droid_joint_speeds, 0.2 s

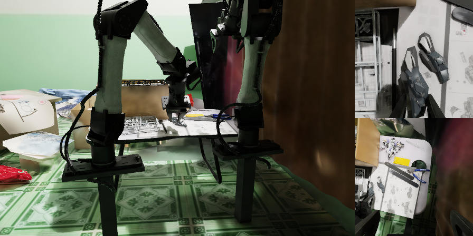R joints -14 78 98 -83 -7 -12, 281 -269 302, 49 1 -87, -1 -100 -1, 94. L joints -56 99 60 -31 -21 -45, 253 -51 46, 47 -6 -88, -14 -99 -1, 27. Camera -696 211 315, 93 -27 -26, -28 -96 -1

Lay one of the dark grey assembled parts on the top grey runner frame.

[0.00, 0.00, 0.00, 0.00, 0.00, 0.00, 0.00, 0.39, -0.50, -0.37, 0.21, 0.14, 0.62, 0.93]
